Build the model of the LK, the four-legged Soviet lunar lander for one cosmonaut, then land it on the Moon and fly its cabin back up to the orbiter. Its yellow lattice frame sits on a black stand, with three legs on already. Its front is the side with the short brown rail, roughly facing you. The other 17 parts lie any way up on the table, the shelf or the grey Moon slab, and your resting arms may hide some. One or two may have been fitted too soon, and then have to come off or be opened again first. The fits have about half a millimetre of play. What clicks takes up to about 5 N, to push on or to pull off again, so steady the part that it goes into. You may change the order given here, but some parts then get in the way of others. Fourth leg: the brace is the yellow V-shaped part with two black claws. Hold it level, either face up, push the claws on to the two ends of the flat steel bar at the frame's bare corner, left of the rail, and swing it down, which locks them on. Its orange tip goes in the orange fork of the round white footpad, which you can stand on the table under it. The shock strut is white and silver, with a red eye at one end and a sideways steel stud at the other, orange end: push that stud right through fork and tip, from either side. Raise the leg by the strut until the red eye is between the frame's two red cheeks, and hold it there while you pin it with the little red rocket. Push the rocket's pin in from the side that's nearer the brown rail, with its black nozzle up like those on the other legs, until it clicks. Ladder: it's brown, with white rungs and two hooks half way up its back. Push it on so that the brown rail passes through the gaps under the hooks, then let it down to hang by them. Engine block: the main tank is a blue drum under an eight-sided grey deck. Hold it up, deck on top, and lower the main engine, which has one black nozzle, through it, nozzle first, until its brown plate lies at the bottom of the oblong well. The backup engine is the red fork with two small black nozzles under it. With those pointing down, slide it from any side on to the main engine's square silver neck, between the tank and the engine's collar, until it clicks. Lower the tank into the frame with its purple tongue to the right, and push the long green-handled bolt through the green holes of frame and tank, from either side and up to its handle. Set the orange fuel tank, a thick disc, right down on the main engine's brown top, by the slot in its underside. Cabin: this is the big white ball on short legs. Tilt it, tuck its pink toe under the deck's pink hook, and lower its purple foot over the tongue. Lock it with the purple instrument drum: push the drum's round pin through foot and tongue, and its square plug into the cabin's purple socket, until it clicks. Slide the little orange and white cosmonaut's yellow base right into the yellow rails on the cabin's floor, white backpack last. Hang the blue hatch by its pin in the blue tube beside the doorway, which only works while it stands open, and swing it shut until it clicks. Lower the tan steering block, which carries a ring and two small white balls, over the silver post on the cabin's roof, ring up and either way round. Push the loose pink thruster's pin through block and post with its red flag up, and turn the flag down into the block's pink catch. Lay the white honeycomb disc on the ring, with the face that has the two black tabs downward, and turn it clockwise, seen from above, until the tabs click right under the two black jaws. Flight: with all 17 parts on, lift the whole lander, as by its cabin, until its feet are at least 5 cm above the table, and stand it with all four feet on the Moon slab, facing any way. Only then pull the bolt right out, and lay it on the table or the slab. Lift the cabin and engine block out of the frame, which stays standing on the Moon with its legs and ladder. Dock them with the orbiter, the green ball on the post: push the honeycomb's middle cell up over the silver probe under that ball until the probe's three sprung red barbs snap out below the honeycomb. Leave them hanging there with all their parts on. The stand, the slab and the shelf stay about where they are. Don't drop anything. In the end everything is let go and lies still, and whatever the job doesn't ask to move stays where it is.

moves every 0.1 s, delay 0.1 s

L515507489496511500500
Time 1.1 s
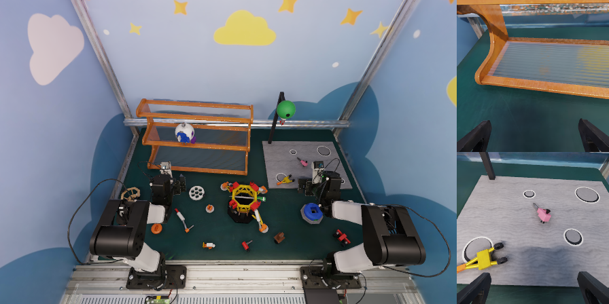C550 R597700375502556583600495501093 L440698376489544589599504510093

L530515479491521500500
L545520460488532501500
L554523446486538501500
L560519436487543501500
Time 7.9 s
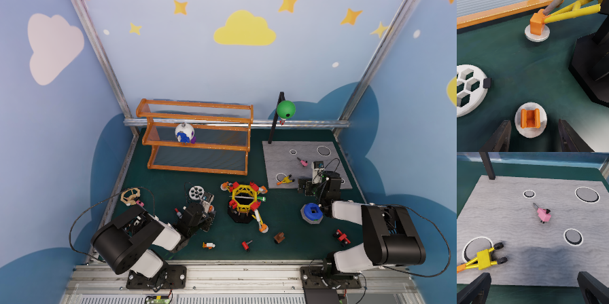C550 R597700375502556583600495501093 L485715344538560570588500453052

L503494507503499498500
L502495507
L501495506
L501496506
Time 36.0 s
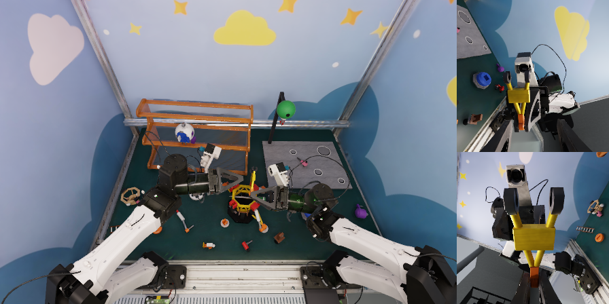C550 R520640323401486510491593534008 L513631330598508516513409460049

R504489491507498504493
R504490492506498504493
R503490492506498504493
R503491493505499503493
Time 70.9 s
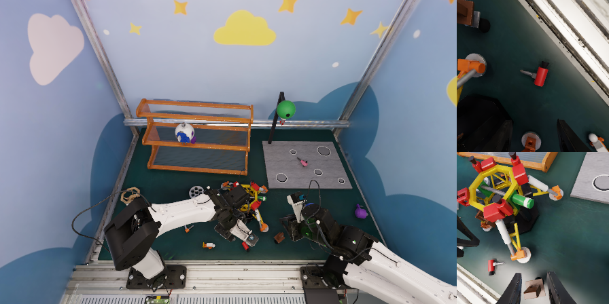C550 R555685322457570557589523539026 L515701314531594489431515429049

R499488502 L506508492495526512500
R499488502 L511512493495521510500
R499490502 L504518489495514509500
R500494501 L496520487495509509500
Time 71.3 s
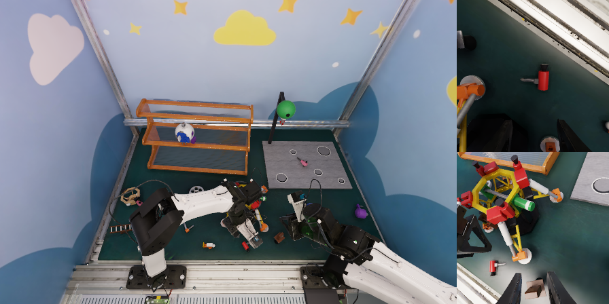C550 R555683322456568558589524540026 L520704315521596483416508446049

L490515488495505507500
L490510490495503506500
L490508491495502505500
L490508491495501505500
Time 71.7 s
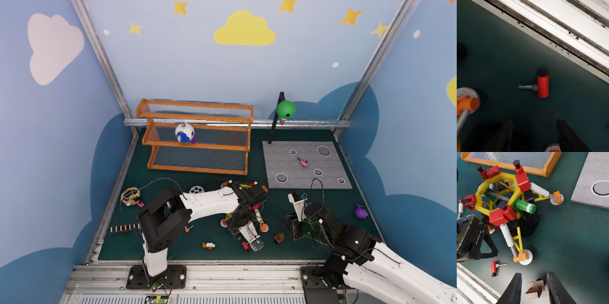C550 R555682322456568558589524540026 L520705314519597482414507449049

L490508491495501505500
L490508491495501505500
L490508491495501505500
L490508491495501505500
L490508491495501505500
L490508491495501505500
L491507491495500505500
L493506492496500504500
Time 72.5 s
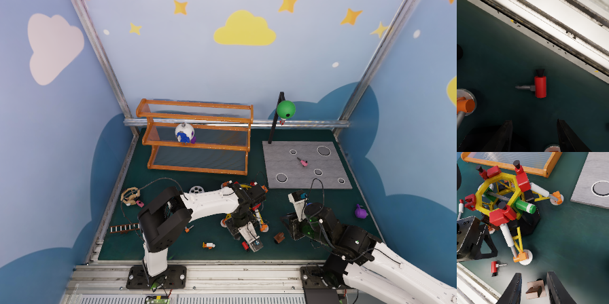C550 R555682322455568558589524540026 L520706314518597481414506449049

L493505493496500504500
L493506493496500504500
L493505493496500504500
L493505493496500504500
L493505493496500504500
L494505493496500504500
L494505493496500504500
L495504494497500503500
L496503495497500502500
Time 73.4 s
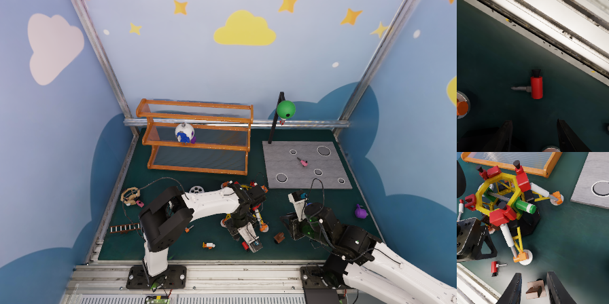C550 R555682322455568558589524540026 L519707313516597480414503449049

L497502495497500502500
L497502495497500502500
L497502495497500502500
L497502495
L497502495
L498502496
L499501497
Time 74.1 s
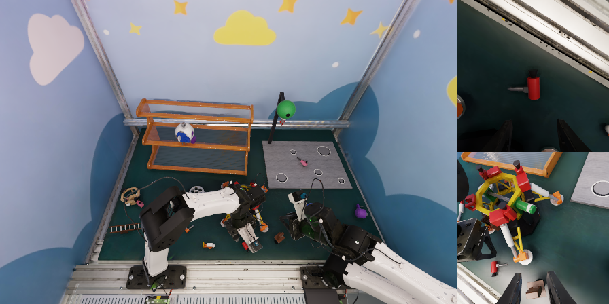C550 R555682322455568558589524540026 L518707313514597479414501449049

L500500497
L500500497
L500500497
L500500497
L500500497
L500500497
L500500498
hold
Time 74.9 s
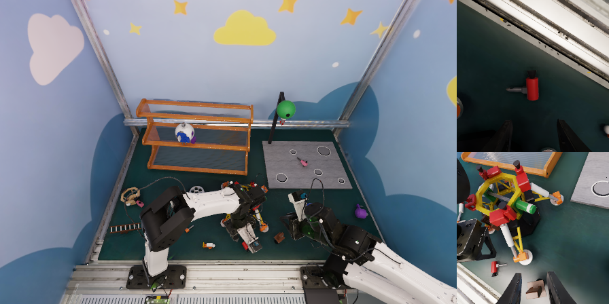C550 R555682322455568558589524540026 L518707312514597478414501449049

hold
hold
L499500498497499503500
L499499497495498507500
L504499500495498507500
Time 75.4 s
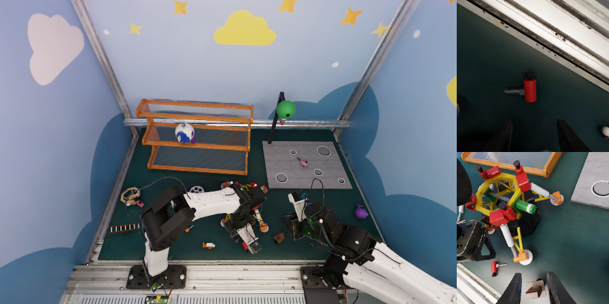C550 R555682322455568558589524540026 L517708311511596475414497449049

L511496504496497505500
L509500502497497503500
L506505499498498502500
L503510496
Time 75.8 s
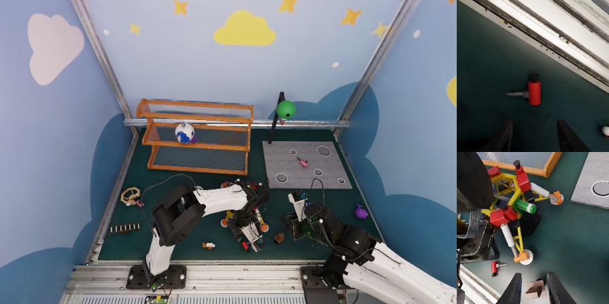C550 R555682322455568558589524540026 L519709312507596472415491448049

L504511496
L504512497
L503512497
L501514496
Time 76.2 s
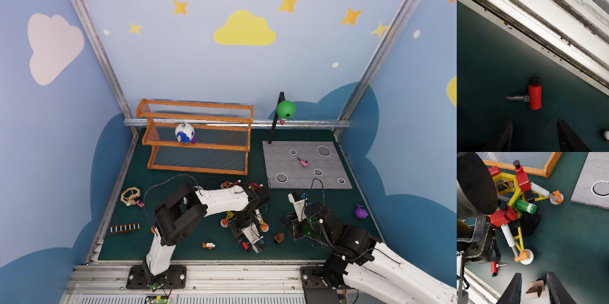C550 R555682322455568558589524540026 L520710312507596472415491448049

L500516495
L499518494499499502500
L497519494498499503500
L496517495498498503500
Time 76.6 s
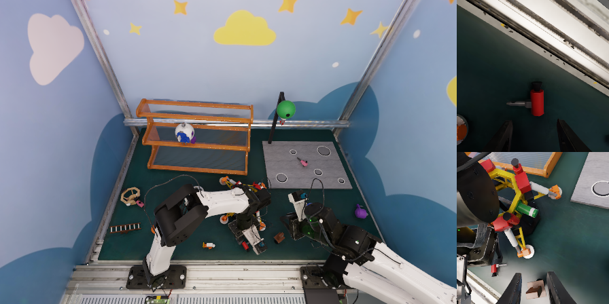C550 R555682322455568558589524540026 L521711311508596473415493449049

L495516495498499503500
L495516495498499503500
L494516495498499503500
L495516495498499503500
L494516495498499504500
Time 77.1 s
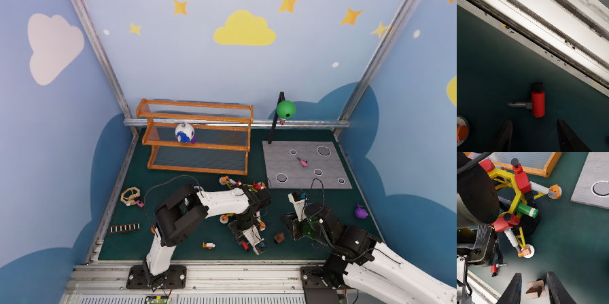C550 R555682322455568558589524540026 L521712311508596473415493448049

L494516495498499504500
L494516495498499504500
L494516495498499504500
L494516495498499504500
L494516495498499504500
L494516495498499504500
L494516495498499504500
L494516495498499504500
L494516495498499504500
L494516495498499504500
L494516495498499504500
L494516495498499504500
L494516495498499504500
L494516495498499504500
L494516495498499504500
L494516495498499504500
L494516495498499504500
L494516495498499504500
L494516495498499504500
L494516495498499504500
L494516495498499504500
L494516495498499504500
L494516495498499504500
L494516495497499504500
L494516495498499504500
L493516495498499504500
L494516495498499504500
L493516495497499504500
L493516495498499504500
L494516495498499504500
L494516495498499504500
L494516495498499504500
L493516495497499504500
L494516495498499504500
L493516495498499504500
L493516495498499504500
L494516495498499504500
L494516495498499504500
L493516495497499504500
L493516495498499504500
L494516495498499504500
L493516495497499504500
L494516495498499504500
L493516495498499504500
L493516495498499504500
L493516495498499504500
L494516495498499504500
L493516495497499504500
L493516495497499504460
L493516495498499504460
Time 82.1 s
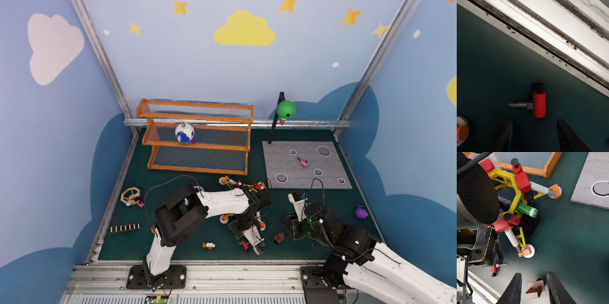C550 R555682322455568558589524540026 L521712311509596473415493448031

L494516495498499504475
L493516495497499504500
L493516495498499504500
L493516495498499504500
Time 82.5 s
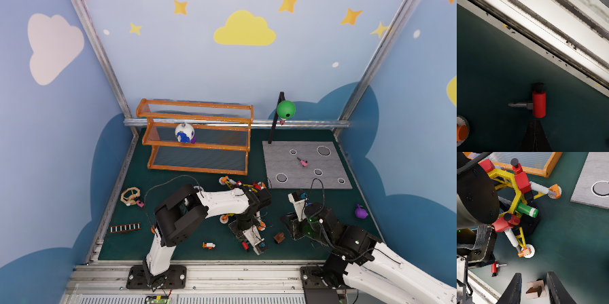C550 R555682322455568558589524540026 L521712311509596473415493448002

L494516495498499504500
L493516495497499504500
L493516495497499504500
L493516495498499504500
L493516495498499504500
L493516495497499504500
L493516495497499504500
L493516495498499504500
L494516495498499504500
L493516495497499504500
L493516495498499504500
L493516495498499504500
L493516495498499504500
L493516495498499504500
L493516495497499504500
L494514496498500504500
L494512496498500503500
L494510496498500503500
L495508497
L495506497499500502500
L496504498
L496503498
L497501498499500501500
L497499499
L497497499
L497495499
L497493498
L497492498
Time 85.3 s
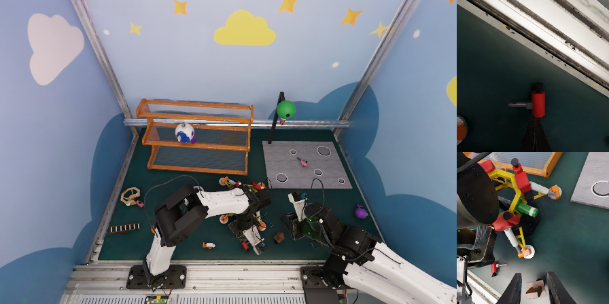C550 R555682322455568558589524540026 L521711310508596473415492448002

L498490499
L500489500
L501487501
L503485501502500497500
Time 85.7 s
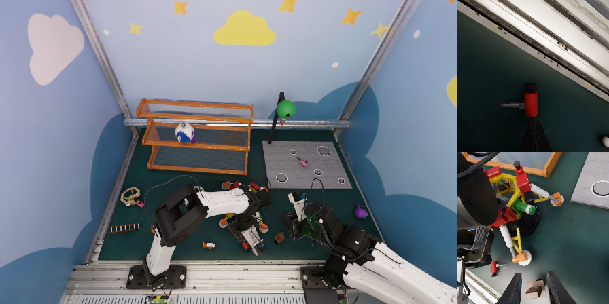C550 R555682322455568558589524540026 L519711309505596471415489448002

L504482501502500497500
L505479501502500496500
L506476500502500496500
L506474499503500496500
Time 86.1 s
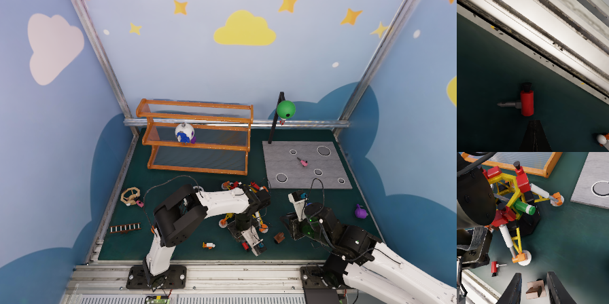C550 R555682322455568558589524540026 L519709309505595470415488448002

L506474498503499496500
L506474498502499497500
L506474499502499497500
L507475500502499496500
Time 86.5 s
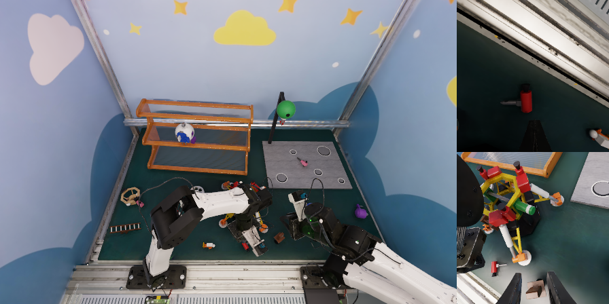C550 R555682322455568558589524540026 L520705308505596471415489449002

L505477499502499496500
L504480500502499496500
L505483501502499497500
L505485502502499497500
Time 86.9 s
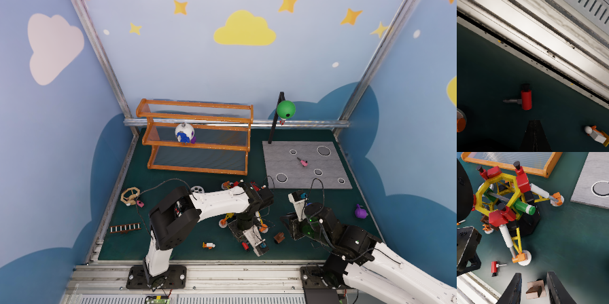C550 R555682322455568558589524540026 L520703307505595471415489449002

L505486502503499496500
L505488502502499497500
L504488502502499497500
L504488502502499497500
L505488502502499496500
L505488503503499496500
L505488502503499496500
L505488502503499496500
L505488503503499496500
L505488503503499496500
L505488503503499496500
L505488503503499496500
L505491511508499496500
L505493518513499496500
